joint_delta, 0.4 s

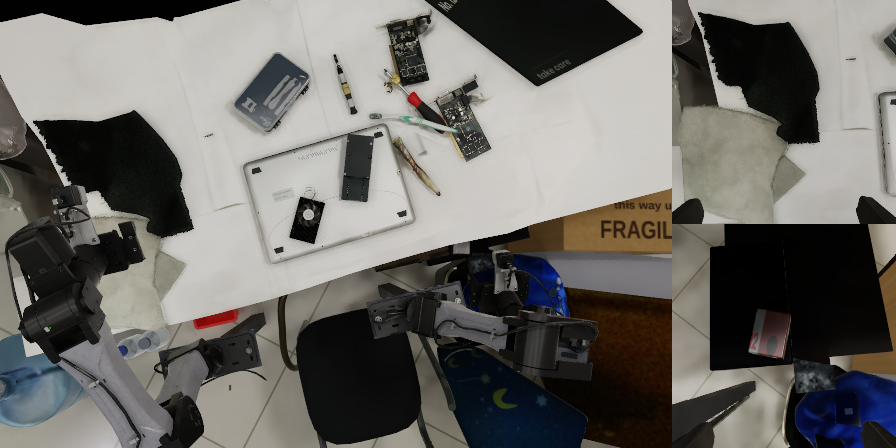R joints -111 115 33 -21 -33 -110, 29 -426 235, 59 -1 -81, -9 -100 -4, 88. L joints 13 76 99 -84 6 12, 274 281 633, 49 2 -87, 1 -100 -2, 92. Camera 144 -79 1554, 6 -2 -100, -23 -97 0

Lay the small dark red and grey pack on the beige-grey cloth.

R486636485640459471495
